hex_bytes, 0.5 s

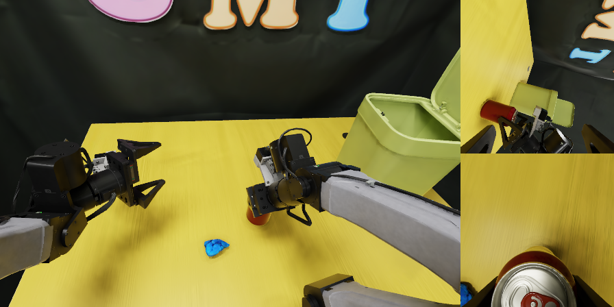R 124 480 366, -18 85 49, 94 1 34, 70. L -133 381 370, 65 18 73, -5 -96 28, 91. Camera 568, 6 67 74, 100 -8 0

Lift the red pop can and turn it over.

8077FA7FD80C80B80A56E800800800800800800000
